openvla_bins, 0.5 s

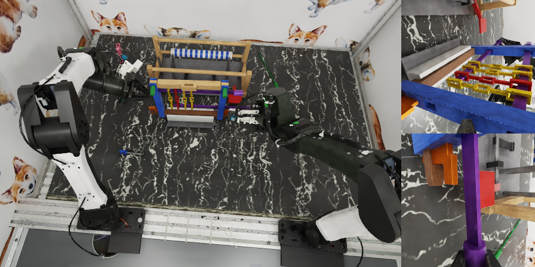R 175 -84 813, -24 -35 90, 4 -93 -36, 17. L -163 -122 770, 88 19 44, 47 -23 -85, 0. Camera 801, 1 -40 -92

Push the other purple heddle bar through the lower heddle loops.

119 128 128 128 128 128 0 128 128 128 128 128 128 0
